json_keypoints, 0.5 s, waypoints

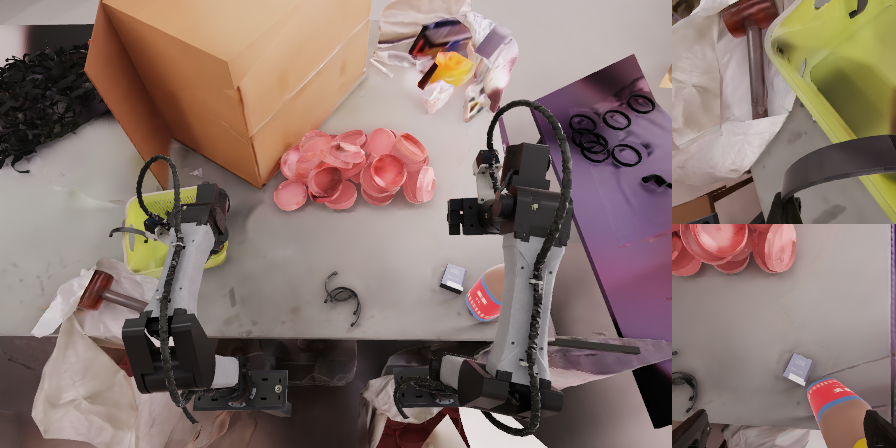R 271 -268 319, 48 2 -88, 3 -100 -1, 93. L 242 350 177, -2 62 -78, 89 -35 -30, 2. Camera -100 -12 974, 48 2 -88, -1 -100 -2
{"right": {"points": [213.3, -270.2, 424.3, 268.9, -211.2, 319.3, 272.3, -324.3, 318.5]}, "left": {"points": [244.5, 275.6, 271.1, 251.9, 346.3, 173.8, 232.8, 353.9, 180.2]}}

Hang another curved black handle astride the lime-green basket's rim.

{"right": {"points": [213.3, -270.2, 424.5, 268.9, -211.2, 319.5, 272.3, -324.3, 318.7]}, "left": {"points": [261.3, 292.4, 190.7, 260.7, 370.2, 98.8, 242.3, 374.8, 105.1]}}
